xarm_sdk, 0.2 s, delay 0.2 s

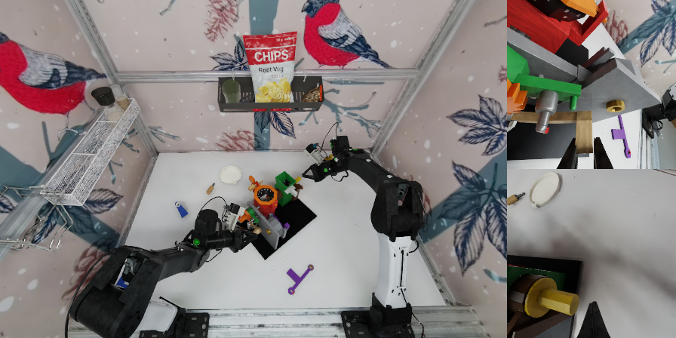R 516 -161 90, 27 66 -71, 67 -65 -36, 0. L 252 67 84, 25 -89 -37, -59 -45 67, 14. Camera -51 62 798, 65 0 -76, -1 -100 -1
right.set_servo_cartesian([516.3, -161.2, 90.1, -153.0, -37.7, 28.3])
right.set_gripper_position(0)
left.set_servo_cartesian([252.0, 67.4, 84.4, 118.9, -40.1, -3.7])
left.set_gripper_position(130)

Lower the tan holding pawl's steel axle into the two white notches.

right.set_servo_cartesian([516.3, -161.2, 90.1, -153.0, -37.6, 28.2])
left.set_servo_cartesian([255.6, 70.9, 83.7, 119.0, -39.9, -4.1])
left.set_gripper_position(0)
